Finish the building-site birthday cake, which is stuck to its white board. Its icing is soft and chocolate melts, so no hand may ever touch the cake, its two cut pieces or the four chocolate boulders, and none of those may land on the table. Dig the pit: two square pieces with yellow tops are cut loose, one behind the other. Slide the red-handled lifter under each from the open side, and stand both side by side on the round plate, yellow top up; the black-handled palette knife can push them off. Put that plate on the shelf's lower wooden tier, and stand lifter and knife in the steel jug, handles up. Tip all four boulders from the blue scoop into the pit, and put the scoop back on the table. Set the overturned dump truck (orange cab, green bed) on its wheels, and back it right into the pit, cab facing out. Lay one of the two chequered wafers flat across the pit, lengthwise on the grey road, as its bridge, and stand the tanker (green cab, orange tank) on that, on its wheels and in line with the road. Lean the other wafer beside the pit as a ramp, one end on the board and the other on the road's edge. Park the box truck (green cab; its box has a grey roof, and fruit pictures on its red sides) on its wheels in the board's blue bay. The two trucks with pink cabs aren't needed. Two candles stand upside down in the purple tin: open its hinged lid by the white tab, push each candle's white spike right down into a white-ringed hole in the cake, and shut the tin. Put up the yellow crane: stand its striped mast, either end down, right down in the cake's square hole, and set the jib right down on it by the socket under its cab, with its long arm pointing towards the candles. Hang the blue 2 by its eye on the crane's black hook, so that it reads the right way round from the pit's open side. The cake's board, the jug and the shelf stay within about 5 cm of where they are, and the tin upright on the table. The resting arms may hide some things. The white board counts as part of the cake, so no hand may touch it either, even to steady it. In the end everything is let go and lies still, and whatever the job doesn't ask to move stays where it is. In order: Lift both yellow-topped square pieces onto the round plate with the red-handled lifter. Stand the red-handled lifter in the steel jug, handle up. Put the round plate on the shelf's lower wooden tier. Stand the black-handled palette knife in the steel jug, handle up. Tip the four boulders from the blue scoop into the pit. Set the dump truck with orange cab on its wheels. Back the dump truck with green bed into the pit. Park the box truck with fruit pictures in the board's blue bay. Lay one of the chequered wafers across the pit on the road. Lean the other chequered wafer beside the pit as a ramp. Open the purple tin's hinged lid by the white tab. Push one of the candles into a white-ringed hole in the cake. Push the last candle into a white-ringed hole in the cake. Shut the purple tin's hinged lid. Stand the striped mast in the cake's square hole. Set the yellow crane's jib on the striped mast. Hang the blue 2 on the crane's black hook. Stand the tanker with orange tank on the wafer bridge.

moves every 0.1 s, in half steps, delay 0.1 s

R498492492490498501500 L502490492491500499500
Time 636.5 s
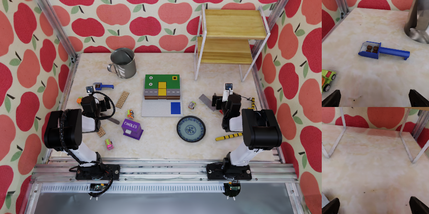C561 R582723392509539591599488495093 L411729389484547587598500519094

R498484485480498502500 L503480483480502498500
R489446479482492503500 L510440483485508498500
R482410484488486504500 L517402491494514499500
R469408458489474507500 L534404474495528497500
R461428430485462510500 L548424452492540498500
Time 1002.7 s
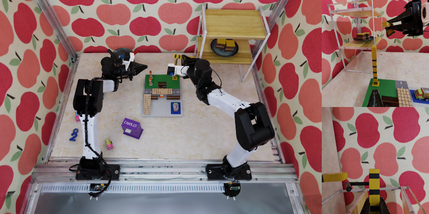C561 R523677415464514592510402519012 L481696416599495515516503401000

R438436526540482496490 L496508502496498495500
R428438534540480496490 L495512504494498494500
R440440522536482498490 L498510503496498495500
R454448514532486501490 L498504503
R466450510530488504490 L500498504
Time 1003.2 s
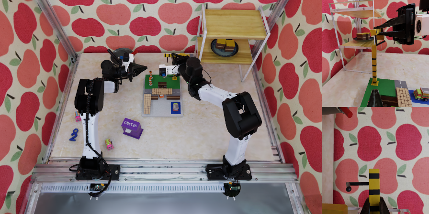C561 R512681421455511589500401513012 L480698416599493515515500401000

R467448513531490507490 L500498504
R469450509528492508490 L499500506499496497500
R474446505527492509490 L499502506
R481448500523494509490 L499502506
R487454499520496510490 L499502506
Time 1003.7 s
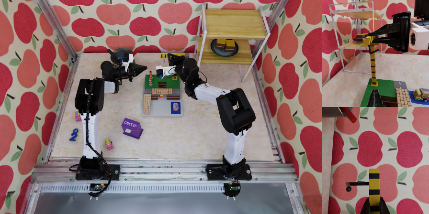C561 R508684424452509587496400508012 L480697415599492515515501401000

R488460497518496509490 L499502506
R488466497515496509490 L499502506
R490472497515496509490 L499502506
R490474497514496508490 L500502504
R491474495512496507490
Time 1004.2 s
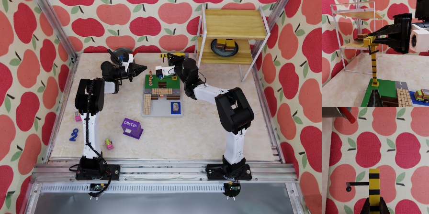C561 R507684425452506587496400505012 L480698416598492516517500401000

R491474495512496507490
R491474495510496506490
R491474495510496506490
R492474493509496508490
R492476493509496508490
R494476494509498508490
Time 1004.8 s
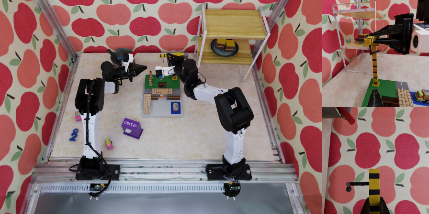C561 R506684425451505587497400504012 L480698416598491517517500401000

R498478496508500507490
R501484498506500506490
R504492500
R504498500
R504504500
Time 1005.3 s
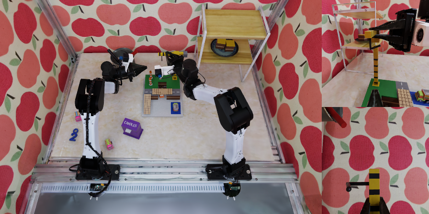C561 R505680424449500586500400499012 L480698416598491517517500401000

R504506500
R504504500
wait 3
R503506499
R504510500
R504514500
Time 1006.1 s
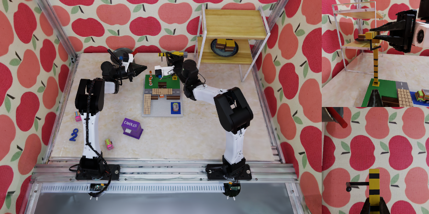C561 R505681424449500586500400500012 L480698416598491517517500401000

R503516502
R503512502
R502516504
R502514504
R502510504
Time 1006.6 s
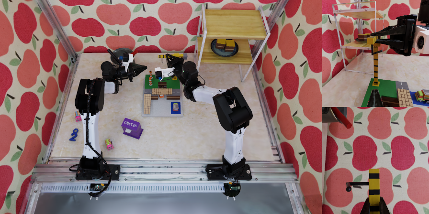C561 R505684423449500586500400500012 L480698416598491517517500401000

R502510504
R502512504
R502510504
R502510504
R503510502
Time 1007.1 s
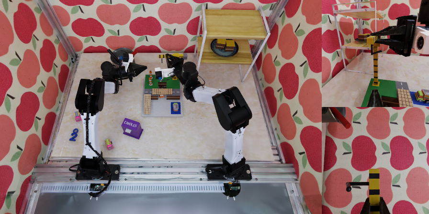C561 R505684423449499586500400499012 L480698416598491517517500401000

R503508502
R503504502
hold
hold
hold
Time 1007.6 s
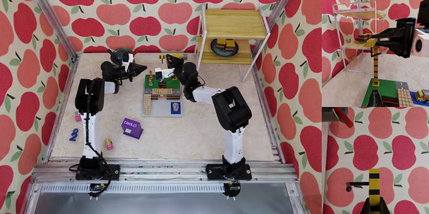C561 R506685424449500586500400500012 L480698416598491517517500401000

hold
R497504498500494500490
R496510495502488501490
R496516495502486501490
R497518493500488500490
R494514494500490500490
R496508495502492501490
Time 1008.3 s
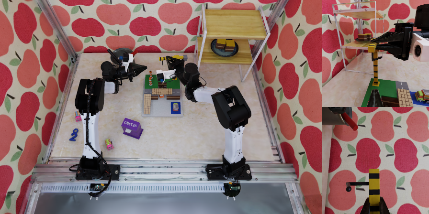C561 R506688423445501583500400501012 L480698416598491517517500401000

R499508497502494501490
R503508499
R501508498
R500508500
R500508500
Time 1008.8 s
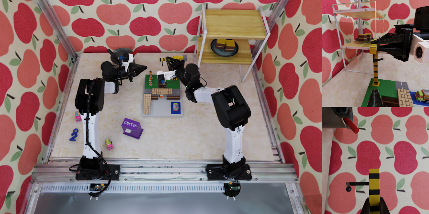C561 R506689423442500582500400500012 L480698416598491517517500401000

R502508501
R500508500
R500508500
R500506500
R500506500
R500508500
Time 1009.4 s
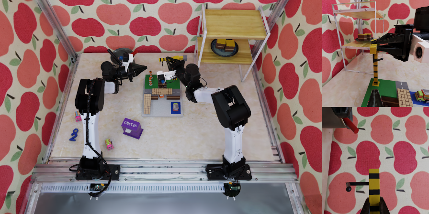C561 R506688423442499582500400499012 L480698416598492517517500401000

R500508500
R500506500
R500506500
R500506500
R500506500
R500506500
R500506500
R500506500
R500506500
R500506500
R500506500
R500506500
R500506500
R500506500
R500506500
R500506500
R500506500498500499517 L486518489489494507500
R500506500498500499517 L471538478477488514500
R509500485500498500514 L451542457470484522500
R518480466 L440518448477480523500
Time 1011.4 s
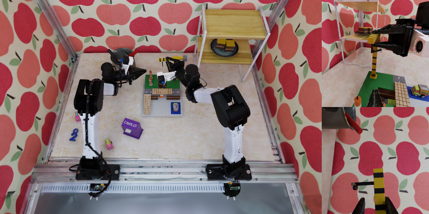C561 R505691423441501581500400501027 L478705414598497520519490402000

R521480466 L452494459489484519500
R528488454496498502500 L452498455488484521500
R534496448491496504500 L450516447482484522500
R530496455491498504500 L460520450481486519500
R522474460489494510500 L453514446483486520540
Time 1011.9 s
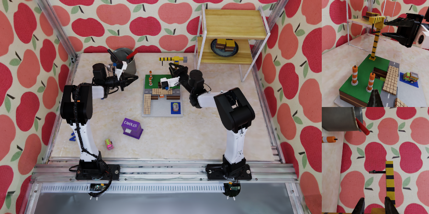C561 R510697415440507580499400507028 L467706406594512530532481407000

R515444464491490518500 L449514441482484522540
R511432467495490520500 L455514443483486520540
R511434470489490522500 L450512439482486522525
R509442470483488525500 L448516436481486524517
R506446471484488523500 L452518436479486523505
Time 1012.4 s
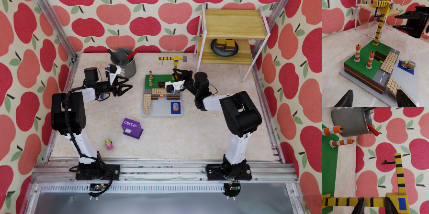C561 R514699410437514576504403522028 L457708398589527538544476414062

R508446472483486525500 L446518430478486524500
R507448469480486525500 L445520429476484525500
R506448471482486522500 L450520432478486522500
R507448469482486522500 L447520429477486523500
R508446467481486524500 L445522425477486523500
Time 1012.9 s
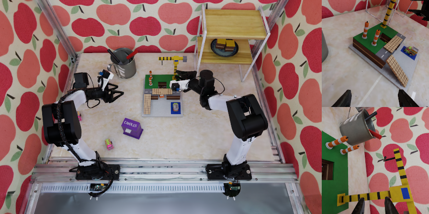C561 R517699406431520569513409540028 L445710389579544543558473423065

R506450471482486522500 L451520431478486522500
R505450468481486524500 L448520427477486523500
R505452465479484523500 L448522424474486524500
R502450469483486520500 L452522429476486521500
R505450468482486522500 L448522427475486522500
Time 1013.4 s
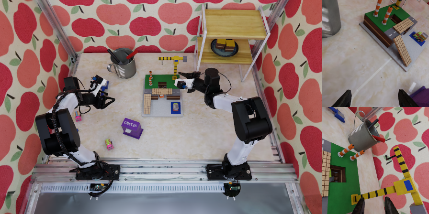C561 R520698402424524561521420557028 L433713380566560546570473434065

R504450467479484523500 L446524423475486522500
R504450470483486520500 L454522430476488521500
R505450468480484521500 L451522426476486521500
R504446467479484523500 L449524425473484521500
R503446472485484521500 L455522428474486519500
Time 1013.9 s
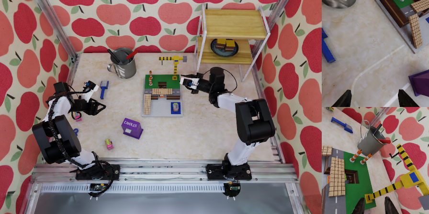C561 R523698398418526552525435572028 L421716370552573544581475446065

R503442472485484521500 L450522428473486521500
R503440472484484523500 L448524424472486523500
R502440473488484521500 L454520430476486521500
R503436476488484521500 L449518430475484522500
R505434477487482522500 L446520430475484522500
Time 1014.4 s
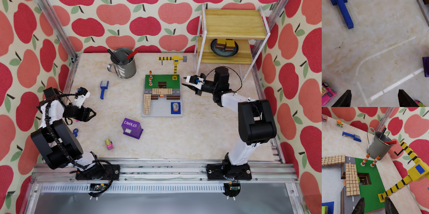C561 R526699394413524542527453584028 L409719361535585539590481460065

R502434480490484520500 L450520435476486521500
R502440489489484522500 L450522432476484521500
R500450496485482521500 L447522429475484522500
R499456502489484519500 L455518435477486519500
R498476520484484518500 L453518432475484518500
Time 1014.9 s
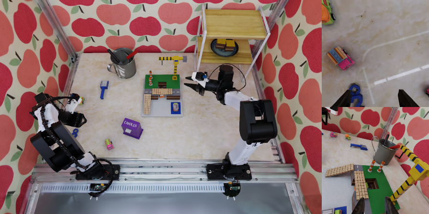C561 R528695392408519534526466590028 L397721353520592533596489473065

R495492532480484518500 L454520430473484518500
R493490535485486517500 L459518436476484516500
R494490536488486516500 L471516443479488511500
R494484534491486515500 L482514452483492509500
R494482536493488515500 L488514458485492505500
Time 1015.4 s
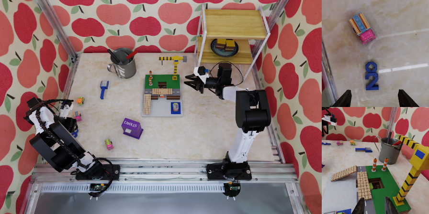C561 R528701398404515525523488597028 L386724343505597523599498486065

R495482532494490513500 L494514464486494503500
R495480523498490511500 L501512471490496501500
R495478520500492507500 L506510475491498499500
R496476519503494507500 L510510480494500499500
R497478517504494505500 L511508481495500497500
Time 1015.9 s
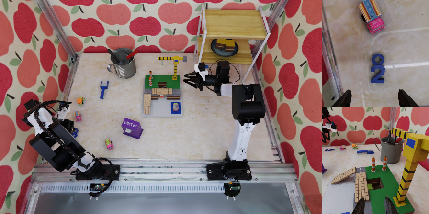C561 R528704404403511520520499598028 L383724340501598519599501490065

R497480517504494505500 L512508484495500497500
R497480517504496505500 L512508484495500497500
R496478514505496503500 L511506486
R497476510508496502500 L508502491
R497470510511496502500 L506498494
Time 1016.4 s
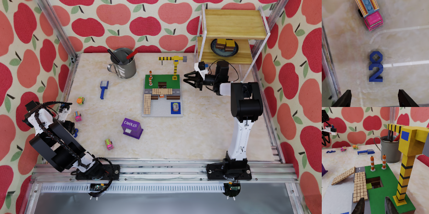C561 R528706406402510519519504598028 L384726339502598517599500490065

R496470507511496502500 L502496497
R496472507511496502500
R497472505511496502500
R496472507511498502500
R497476505509498501500
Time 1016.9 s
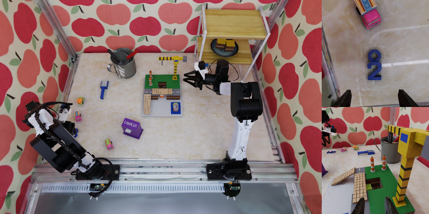C561 R528705406402510518519503598028 L384725338502599517599500490065

R498482503506498501500
R497488501
R498492499
R498496499
hold
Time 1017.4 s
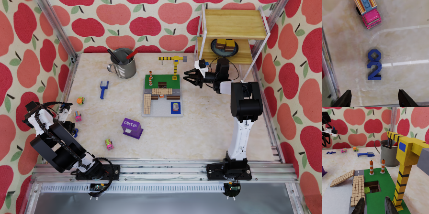C561 R528703407402508518518500598028 L384725338502599517599500490065

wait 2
L494526510502502504500
L490546520504502505500
L487558525506502506500
L483542527506502506500
L484534526506502506500
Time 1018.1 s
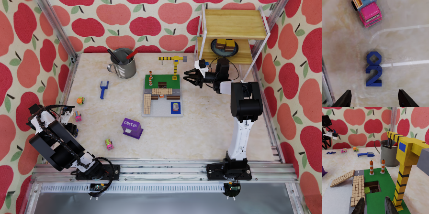C561 R528703407402508518518500598028 L384732338502599517599500490065

L488530523504502505500
L496536519
L501534514
L500528512
L500524512500502500500
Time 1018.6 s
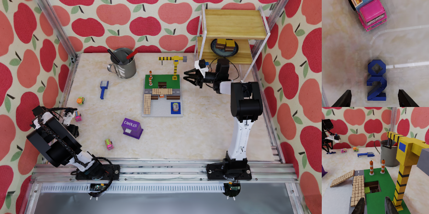C561 R528703407402508518518500598028 L384737339501598518599501489065

L501524510
L504524509
L505524508498502499500
L504518509
L501512510
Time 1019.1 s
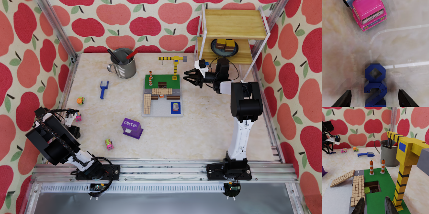C561 R528703407402508518518500598028 L384741339502598517599500488065

L502508508
L502508508
L502508508
L502508508
L501506505
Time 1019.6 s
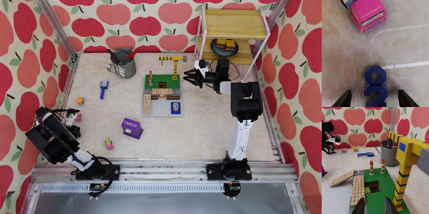C561 R528703407402508518518500598028 L384741340502599517599500487065

L501504503
hold
hold
hold
hold
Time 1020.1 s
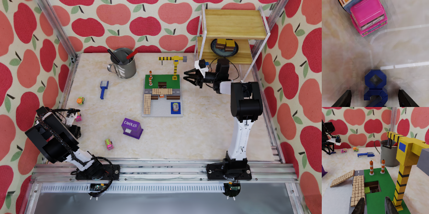C561 R528703407402508518518500598028 L384742341502599517599500488065

L501500498498500499460
L501500498500500500460
L501500498501500498474
L500498500500500500491
L500498500501500498491
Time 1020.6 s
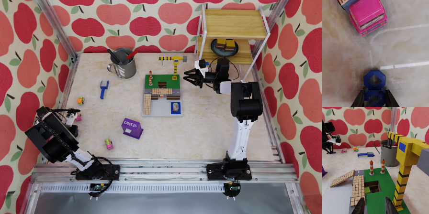C561 R528703407402508518518500598028 L384742341502599517599500488029

L500498500501500498492
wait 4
L505478499499498497490
L511458497499496495490
L520436517504494498490
L525420541514490504490
L542426558520490505490
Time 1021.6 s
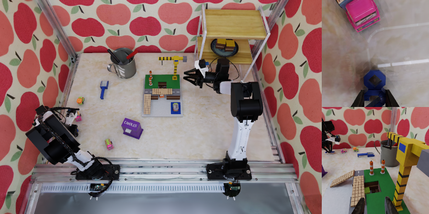C561 R528703407402508518518500598028 L386738340504599516599498489029

L553440563521488501490
L560450564522488499490
L537464548517486499490
L536462552518488501490
L539460559520488502490
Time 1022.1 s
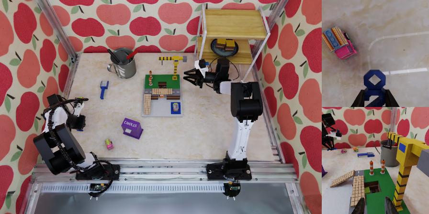C561 R528703407402508518518500598028 L397730350503597524600500490029

L550452572525490506490
L531454565524490507490
L524450568526488507490
L528448573528488508490
L540444580530490509490
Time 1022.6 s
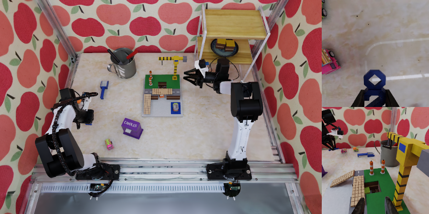C561 R528703407402508518518500598028 L408726357504595530600498491029

L531446572528490508490
L527442575531486507490
L532442578534486506490
L547438585535490507490
L535442577534490506490
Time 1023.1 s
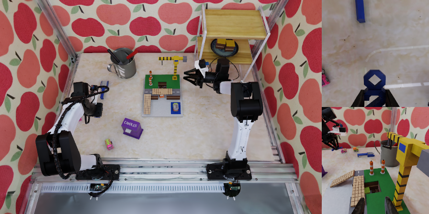C561 R528703407402508518518500598028 L419722366503592538600500491029

L535440577539488505490
L540442578542486504490
L554440581546488505490
L541444571540488503490
L534444567541486501490
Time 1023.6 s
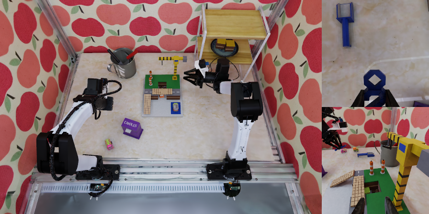C561 R528703407402508518518500598028 L432716375503586551600502491029

L535444566541486501490
L549442567546488502490
L553442567547488500490
L555440568549486499490
L559438568552486499490
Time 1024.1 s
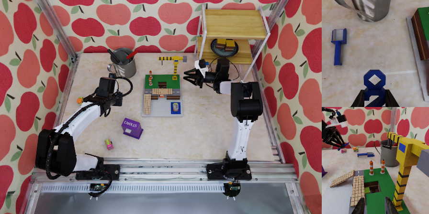C561 R528703407402508518518500598028 L443711382502576565600504492029

L565436567553486497490
L548440557547486496490
L546436556547486496490
L549430558550486495490
L564426560552488494490
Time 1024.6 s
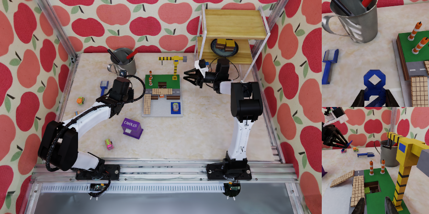C561 R528703407402508518518500598028 L456707389501563578600506493029

L551428554546488493490
L552418557550486491490
L559404561554486488490
L576398564558488488490
L557408553551488489490
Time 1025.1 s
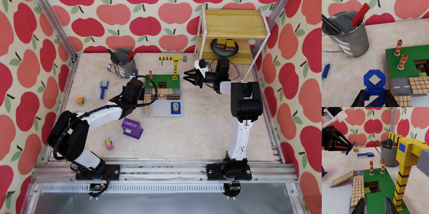C561 R528703407402508518518500598028 L467706394500551586599509494029

L554408549552488487490
L557406549555488486490
L568404550556490485490
L570412542560492482490
L563414535565490478490
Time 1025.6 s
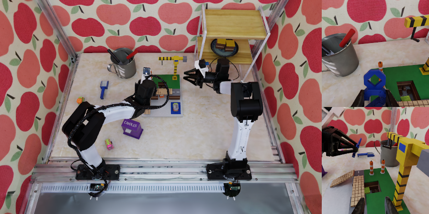C561 R528703407402508518518500598028 L482701402502531595599509495029

L556420527568490476490
L553420520570492472490
L550430518568494476490
L545436515563494477490
L529436510550494479490
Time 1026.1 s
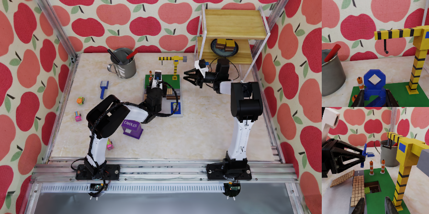C561 R528703407402508518518500598028 L495703407504505600600508496029

L518440513540494480490
L510440515533494480490
L509452520529494483490
L506468518522496487490
L501474514519496488490
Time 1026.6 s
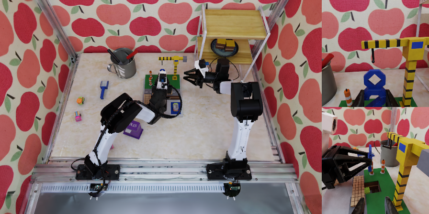C561 R528703407402508518518500598028 L500703410503490599600505497029

L498470515516496489490
L495464516515496486490
L491464518514496488490
L488466521514496488490
L489470519513496489490
